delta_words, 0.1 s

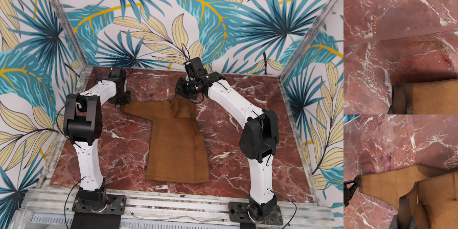R 45 717 584, -42 79 44, 86 50 -8, 11. L -236 843 620, -6 93 36, 99 8 -5, 11. Camera 884, 2 84 54, 100 -2 0

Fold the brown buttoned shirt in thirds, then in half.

R left 12 down 39 away 7 tipaway 2 cw 1 tipleft 10 close 11 L right 0 tipaway 0 close 11
